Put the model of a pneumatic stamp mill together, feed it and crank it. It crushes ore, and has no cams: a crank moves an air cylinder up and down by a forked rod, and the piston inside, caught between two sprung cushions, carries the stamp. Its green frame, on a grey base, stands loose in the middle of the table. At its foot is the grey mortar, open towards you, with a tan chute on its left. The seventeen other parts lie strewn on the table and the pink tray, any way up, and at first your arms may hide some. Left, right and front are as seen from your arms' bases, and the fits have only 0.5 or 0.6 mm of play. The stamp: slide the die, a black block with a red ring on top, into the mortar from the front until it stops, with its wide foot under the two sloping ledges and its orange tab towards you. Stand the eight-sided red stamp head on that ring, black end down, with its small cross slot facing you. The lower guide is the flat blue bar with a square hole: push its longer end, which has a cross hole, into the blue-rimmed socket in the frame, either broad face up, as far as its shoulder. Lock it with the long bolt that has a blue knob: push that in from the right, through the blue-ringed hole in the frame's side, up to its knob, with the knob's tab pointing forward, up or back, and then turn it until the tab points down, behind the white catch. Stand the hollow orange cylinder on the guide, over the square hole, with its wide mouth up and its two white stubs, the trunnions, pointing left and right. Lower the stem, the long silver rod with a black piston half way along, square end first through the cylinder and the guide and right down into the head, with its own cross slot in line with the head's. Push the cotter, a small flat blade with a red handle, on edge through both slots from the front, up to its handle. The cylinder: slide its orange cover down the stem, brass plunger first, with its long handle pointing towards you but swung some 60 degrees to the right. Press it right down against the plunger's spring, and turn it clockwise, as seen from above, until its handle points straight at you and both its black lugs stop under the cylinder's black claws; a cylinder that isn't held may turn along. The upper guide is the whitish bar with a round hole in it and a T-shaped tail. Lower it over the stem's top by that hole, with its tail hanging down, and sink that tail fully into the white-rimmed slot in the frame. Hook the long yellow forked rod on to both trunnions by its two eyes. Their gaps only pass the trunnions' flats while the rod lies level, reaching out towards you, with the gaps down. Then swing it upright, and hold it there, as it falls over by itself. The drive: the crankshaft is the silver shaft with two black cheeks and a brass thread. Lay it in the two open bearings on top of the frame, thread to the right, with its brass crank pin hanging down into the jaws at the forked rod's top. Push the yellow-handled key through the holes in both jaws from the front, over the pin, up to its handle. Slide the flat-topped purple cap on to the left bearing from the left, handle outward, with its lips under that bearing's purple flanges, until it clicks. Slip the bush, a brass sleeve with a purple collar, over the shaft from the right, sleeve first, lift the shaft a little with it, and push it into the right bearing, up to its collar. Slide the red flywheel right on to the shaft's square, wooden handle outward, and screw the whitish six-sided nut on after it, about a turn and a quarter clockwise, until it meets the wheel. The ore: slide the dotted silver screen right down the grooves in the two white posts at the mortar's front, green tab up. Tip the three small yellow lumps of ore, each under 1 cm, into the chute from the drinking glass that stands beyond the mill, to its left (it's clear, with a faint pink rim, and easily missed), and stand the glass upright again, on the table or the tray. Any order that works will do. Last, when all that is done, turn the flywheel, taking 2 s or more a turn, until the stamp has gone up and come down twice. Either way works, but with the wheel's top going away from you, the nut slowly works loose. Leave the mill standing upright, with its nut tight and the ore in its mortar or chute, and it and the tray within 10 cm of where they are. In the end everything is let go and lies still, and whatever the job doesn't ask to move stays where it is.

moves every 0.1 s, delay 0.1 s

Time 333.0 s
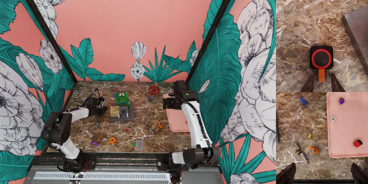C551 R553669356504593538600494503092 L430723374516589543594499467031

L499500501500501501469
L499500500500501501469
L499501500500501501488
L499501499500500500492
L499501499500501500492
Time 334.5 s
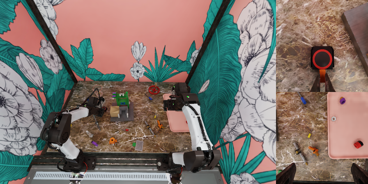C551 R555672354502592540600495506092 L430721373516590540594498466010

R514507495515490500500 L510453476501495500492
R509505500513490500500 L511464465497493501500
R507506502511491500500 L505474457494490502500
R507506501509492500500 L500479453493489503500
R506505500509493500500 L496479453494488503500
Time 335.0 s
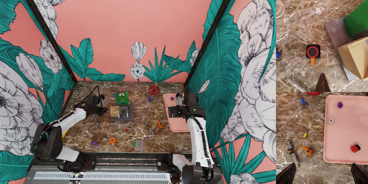C551 R560675349499586551599494512092 L435706367517588544594498467000

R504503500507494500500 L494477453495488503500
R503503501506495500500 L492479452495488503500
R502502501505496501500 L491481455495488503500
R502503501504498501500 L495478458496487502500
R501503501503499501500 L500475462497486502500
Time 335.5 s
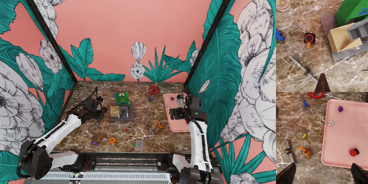C551 R562676348495583556598493518092 L439693353514588545597497476000

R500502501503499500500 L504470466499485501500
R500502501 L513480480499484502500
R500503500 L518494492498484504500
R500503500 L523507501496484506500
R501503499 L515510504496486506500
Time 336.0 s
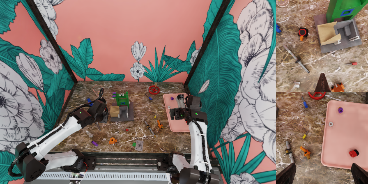C551 R562676349495582557598493519092 L449686345511589545599495484000

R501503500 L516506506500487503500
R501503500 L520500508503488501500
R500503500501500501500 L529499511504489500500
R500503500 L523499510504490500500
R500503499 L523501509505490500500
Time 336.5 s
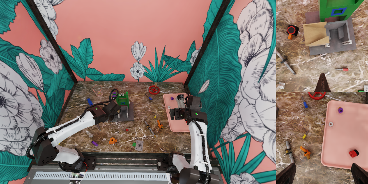C551 R562676348495582557598493519092 L462690348507590543600496493000

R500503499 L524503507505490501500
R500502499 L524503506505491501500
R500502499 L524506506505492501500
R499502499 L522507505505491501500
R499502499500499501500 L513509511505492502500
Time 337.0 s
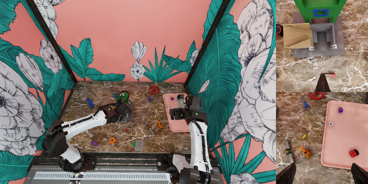C551 R562676348495582557598493519092 L475694349506589545600495498000

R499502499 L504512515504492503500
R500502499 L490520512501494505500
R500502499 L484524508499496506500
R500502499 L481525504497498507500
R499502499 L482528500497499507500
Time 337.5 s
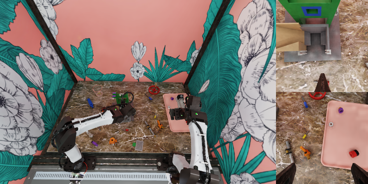C551 R562676348495582557598493519092 L479700353504589546600495502000

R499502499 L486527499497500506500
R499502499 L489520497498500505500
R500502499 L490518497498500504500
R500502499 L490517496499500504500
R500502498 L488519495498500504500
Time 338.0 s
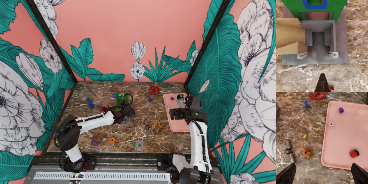C551 R562675348494582557598493520092 L478706354502589545600496502000

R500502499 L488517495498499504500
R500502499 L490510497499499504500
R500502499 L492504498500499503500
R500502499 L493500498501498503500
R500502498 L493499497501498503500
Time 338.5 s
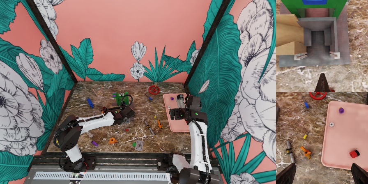C551 R562675348494582557598493520092 L478708354503589545600496502000

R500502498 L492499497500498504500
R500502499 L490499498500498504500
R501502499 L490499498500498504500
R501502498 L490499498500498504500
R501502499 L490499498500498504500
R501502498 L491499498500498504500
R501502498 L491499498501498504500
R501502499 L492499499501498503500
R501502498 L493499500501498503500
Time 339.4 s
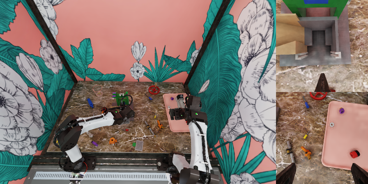C551 R561675348493582557598494520092 L477708353502589545600496502000

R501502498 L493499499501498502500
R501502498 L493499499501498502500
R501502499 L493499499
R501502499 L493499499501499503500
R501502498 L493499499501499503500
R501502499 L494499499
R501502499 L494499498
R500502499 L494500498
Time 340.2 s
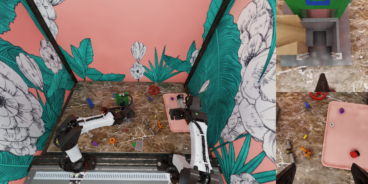C551 R562675348493582557598494520092 L477708354501589546600497503000

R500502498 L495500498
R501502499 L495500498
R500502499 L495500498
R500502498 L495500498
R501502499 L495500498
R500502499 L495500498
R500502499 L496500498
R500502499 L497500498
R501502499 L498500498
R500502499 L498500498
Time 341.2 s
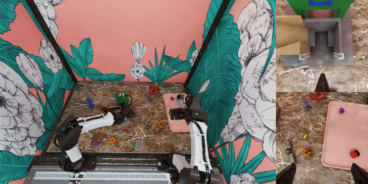C551 R562676348493582557598494520092 L476708354500589546600499504000

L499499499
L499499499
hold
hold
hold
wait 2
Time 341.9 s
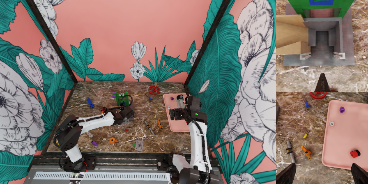C551 R561676348493582557598494520092 L476708354499589546600499504000

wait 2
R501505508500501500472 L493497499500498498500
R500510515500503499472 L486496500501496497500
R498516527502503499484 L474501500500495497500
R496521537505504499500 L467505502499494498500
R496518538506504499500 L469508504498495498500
